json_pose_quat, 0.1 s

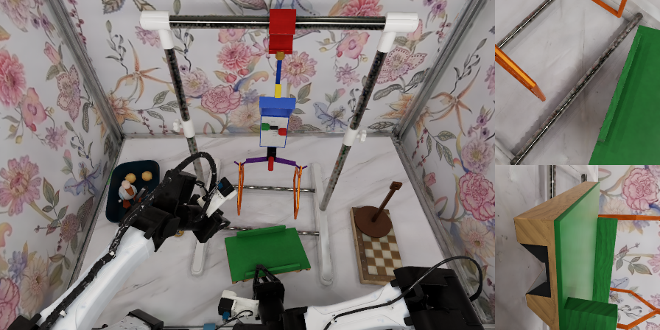R 137 27 133, 93 20 -32, 33 -2 94, 26. L 250 122 210, 37 -59 -72, -82 -57 3, 31. Camera -129 59 887, 64 0 -77, -1 -100 0
{"right": {"position": [0.137, 0.027, 0.133], "rotation": [0.346, 0.538, 0.610, 0.469], "gripper": 0.026}, "left": {"position": [0.250, 0.122, 0.210], "rotation": [0.188, 0.824, -0.426, 0.324], "gripper": 0.031}}

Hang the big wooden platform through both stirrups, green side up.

{"right": {"position": [0.156, 0.007, 0.122], "rotation": [0.431, 0.548, 0.576, 0.426], "gripper": 0.000}, "left": {"position": [0.256, 0.126, 0.229], "rotation": [0.221, 0.779, -0.420, 0.410], "gripper": 0.032}}
